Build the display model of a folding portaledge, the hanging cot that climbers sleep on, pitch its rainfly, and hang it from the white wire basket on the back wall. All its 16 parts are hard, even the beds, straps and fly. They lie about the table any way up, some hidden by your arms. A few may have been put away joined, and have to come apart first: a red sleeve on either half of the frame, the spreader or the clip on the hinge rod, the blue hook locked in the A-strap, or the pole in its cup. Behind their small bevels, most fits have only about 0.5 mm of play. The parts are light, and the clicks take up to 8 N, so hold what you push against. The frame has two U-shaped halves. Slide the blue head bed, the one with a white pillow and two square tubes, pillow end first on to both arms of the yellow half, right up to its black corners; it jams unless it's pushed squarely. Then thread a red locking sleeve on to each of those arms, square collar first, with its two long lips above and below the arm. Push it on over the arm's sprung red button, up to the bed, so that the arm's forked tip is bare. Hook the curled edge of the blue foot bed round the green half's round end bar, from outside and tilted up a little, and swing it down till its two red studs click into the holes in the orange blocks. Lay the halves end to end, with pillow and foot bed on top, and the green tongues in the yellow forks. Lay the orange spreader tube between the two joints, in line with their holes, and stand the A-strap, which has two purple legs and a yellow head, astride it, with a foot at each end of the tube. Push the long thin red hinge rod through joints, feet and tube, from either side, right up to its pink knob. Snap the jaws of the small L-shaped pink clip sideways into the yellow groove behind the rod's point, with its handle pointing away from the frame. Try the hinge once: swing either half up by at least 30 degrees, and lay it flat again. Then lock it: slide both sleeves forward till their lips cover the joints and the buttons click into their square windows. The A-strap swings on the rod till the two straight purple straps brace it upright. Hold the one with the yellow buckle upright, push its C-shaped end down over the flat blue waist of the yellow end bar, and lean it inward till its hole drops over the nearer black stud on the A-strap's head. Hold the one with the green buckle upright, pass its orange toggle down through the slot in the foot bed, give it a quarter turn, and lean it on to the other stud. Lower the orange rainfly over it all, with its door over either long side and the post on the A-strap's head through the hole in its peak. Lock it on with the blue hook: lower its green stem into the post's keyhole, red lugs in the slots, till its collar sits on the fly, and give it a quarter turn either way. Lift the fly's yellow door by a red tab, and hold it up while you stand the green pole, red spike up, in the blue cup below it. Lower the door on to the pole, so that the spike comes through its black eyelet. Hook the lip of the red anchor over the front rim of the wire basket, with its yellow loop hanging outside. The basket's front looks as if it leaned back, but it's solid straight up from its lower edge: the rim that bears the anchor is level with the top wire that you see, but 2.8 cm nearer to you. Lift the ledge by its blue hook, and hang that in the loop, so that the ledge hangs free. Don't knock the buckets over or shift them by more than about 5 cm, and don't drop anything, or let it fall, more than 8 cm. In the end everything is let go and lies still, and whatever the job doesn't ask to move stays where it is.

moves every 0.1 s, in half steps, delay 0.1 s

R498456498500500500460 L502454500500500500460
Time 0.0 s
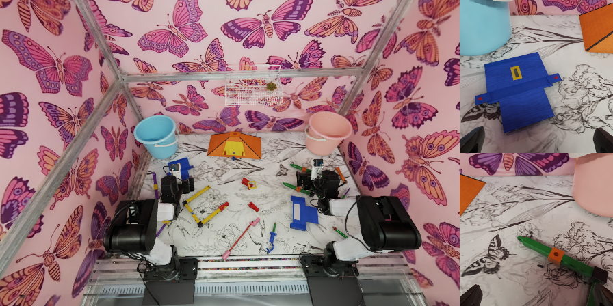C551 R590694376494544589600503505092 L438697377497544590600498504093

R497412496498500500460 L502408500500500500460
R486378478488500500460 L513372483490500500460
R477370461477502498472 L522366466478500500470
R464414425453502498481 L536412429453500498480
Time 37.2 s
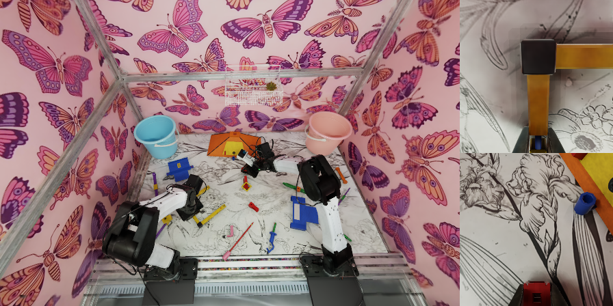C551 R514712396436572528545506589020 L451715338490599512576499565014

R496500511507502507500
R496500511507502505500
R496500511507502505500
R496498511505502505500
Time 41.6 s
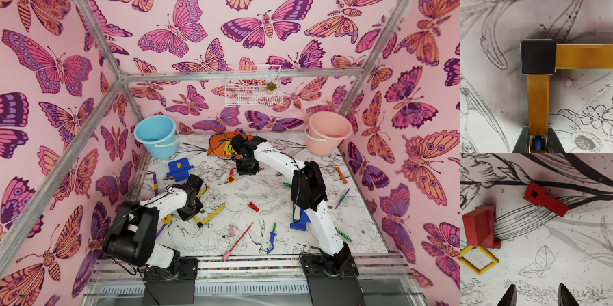C551 R516696378495599514600505503034 L451715338490599512576499565014

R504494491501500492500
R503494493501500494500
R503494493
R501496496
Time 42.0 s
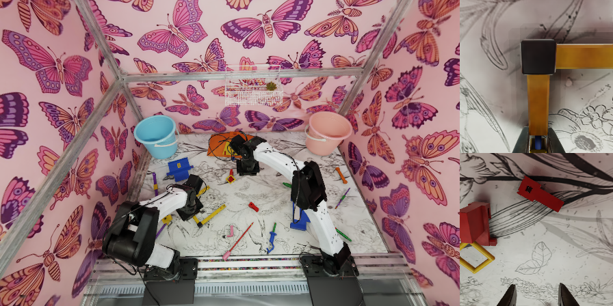C551 R517696377497599513600503502034 L451715338490599512576499565014

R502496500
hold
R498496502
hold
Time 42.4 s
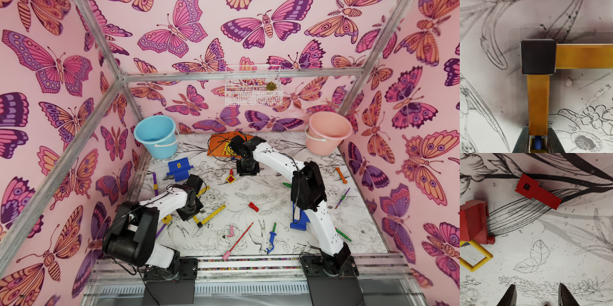C551 R517696377498599513600501502034 L451715338490599512576499565014

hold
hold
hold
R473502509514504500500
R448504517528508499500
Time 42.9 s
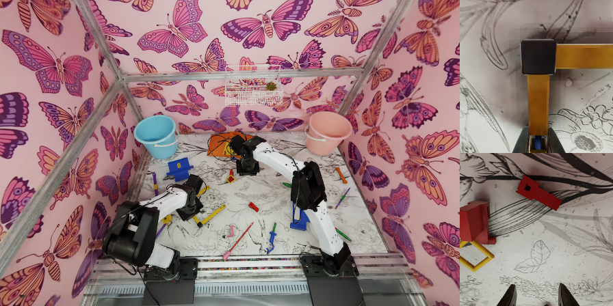C551 R517695377498599514600501501034 L451715338490599512576499565014

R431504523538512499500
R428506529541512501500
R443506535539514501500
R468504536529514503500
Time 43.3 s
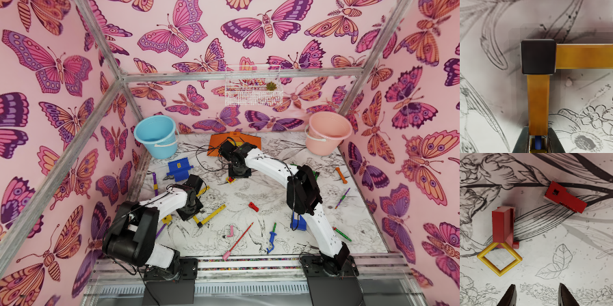C551 R507696376501596528600499500034 L451715338490599512576499565014

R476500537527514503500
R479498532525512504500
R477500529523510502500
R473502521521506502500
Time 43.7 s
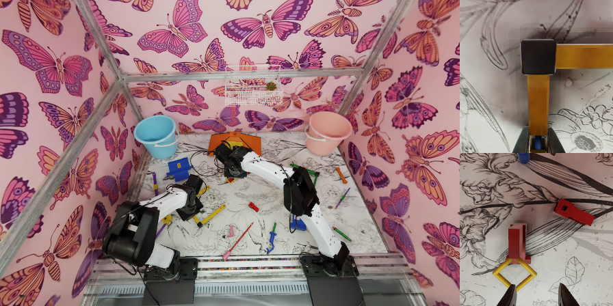C551 R504696379502592539600500495034 L451715338490599512576499565014

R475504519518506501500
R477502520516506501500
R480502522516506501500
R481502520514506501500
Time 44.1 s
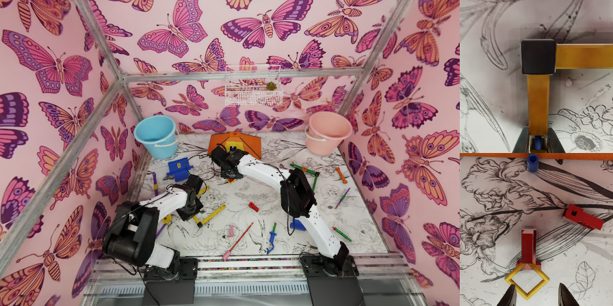C551 R500696380503589545600500493034 L451715338490599512576499565014

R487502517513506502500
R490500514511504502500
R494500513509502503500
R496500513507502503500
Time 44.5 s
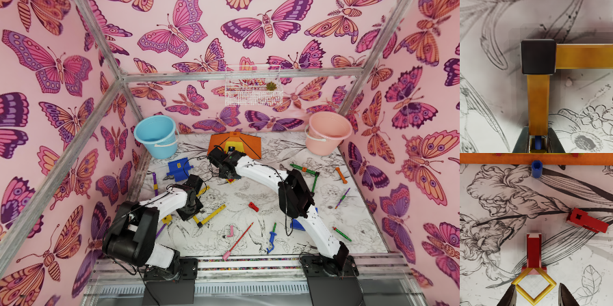C551 R499696380504588548600500492034 L451715338490599512576499565014

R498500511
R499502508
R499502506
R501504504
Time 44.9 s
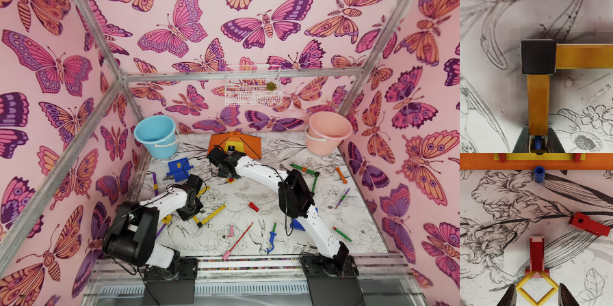C551 R498696381503587550600502491034 L451715338490599512576499565014

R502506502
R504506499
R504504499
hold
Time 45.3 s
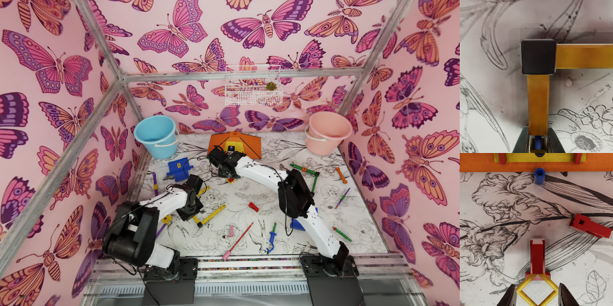C551 R498696382503586550600502491034 L451715338490599512576499565014

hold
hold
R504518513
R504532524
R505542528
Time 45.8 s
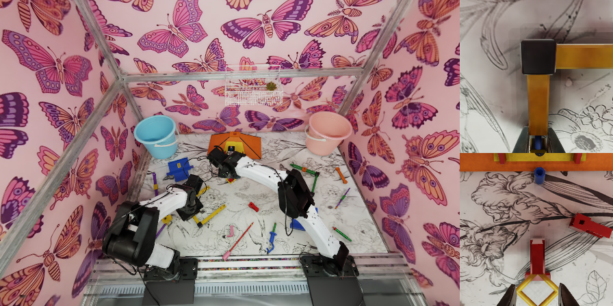C551 R498697382503586550600502491034 L451715338490599512576499565014

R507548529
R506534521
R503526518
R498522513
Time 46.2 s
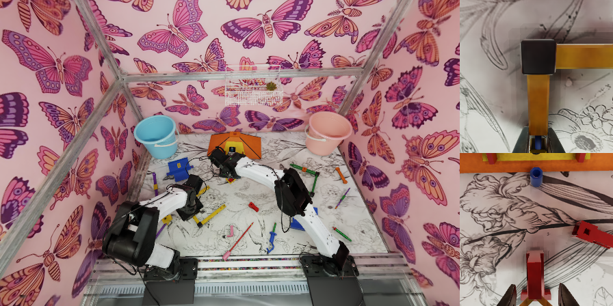C551 R499702386504586550599502490034 L451715338490599512576499565014

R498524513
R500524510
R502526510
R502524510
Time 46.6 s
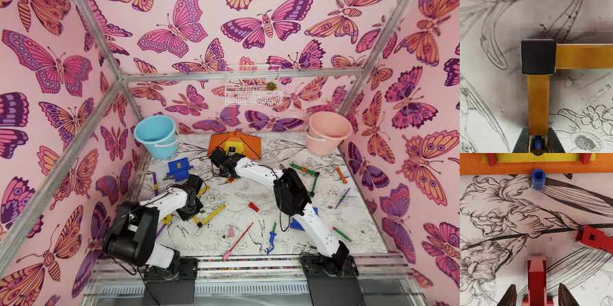C551 R499704387503586551599502490034 L451715338490599512576499565014

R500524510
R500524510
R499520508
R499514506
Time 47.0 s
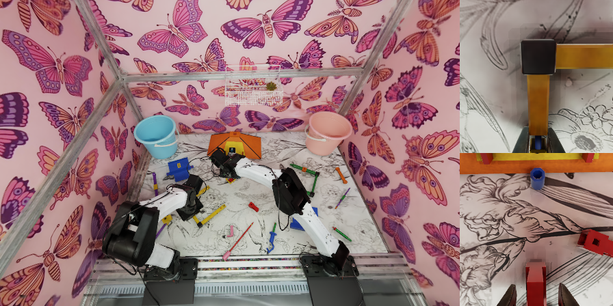C551 R499707388504586551599502490034 L451715338490599512576499565014

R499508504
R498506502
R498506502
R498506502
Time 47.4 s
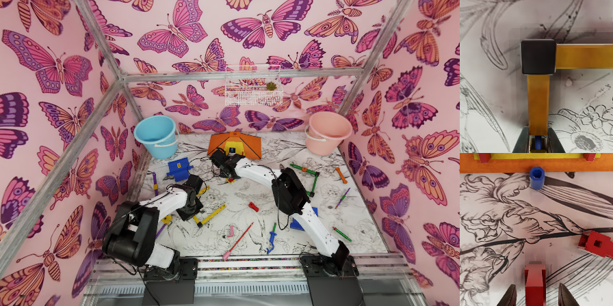C551 R499707389504586551599501490034 L451715338490599512576499565014

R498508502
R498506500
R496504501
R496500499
